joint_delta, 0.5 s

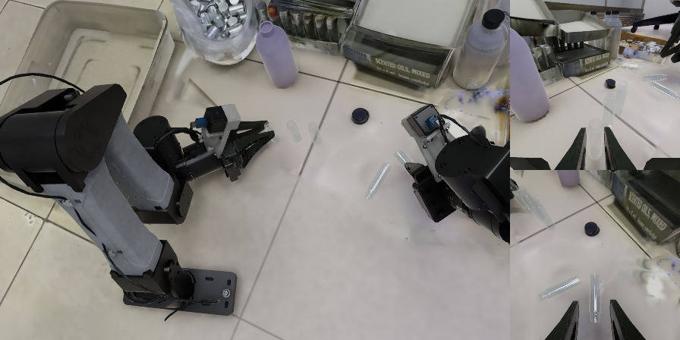R joints 55 70 24 1 12 12, 210 -73 70, 57 45 -68, 61 -79 -1, 33. L joints 2 114 9 84 61 19, 271 173 52, 49 -86 -18, -87 -50 1, 20. Camera -8 -12 696, 30 28 -91, 10 -96 -26

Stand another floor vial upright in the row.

R508633442672513512501 L501426497442497495513
